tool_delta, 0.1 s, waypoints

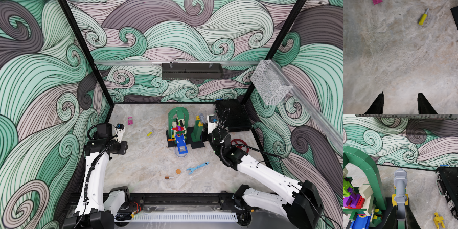R 187 633 457, -17 26 95, 98 -1 18, 10. L -267 698 358, 6 88 46, 99 0 -13, 45. Camera 887, 0 76 64, 100 0 0

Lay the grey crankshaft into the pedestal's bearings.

R489498503500501501490 L500500500500500500501
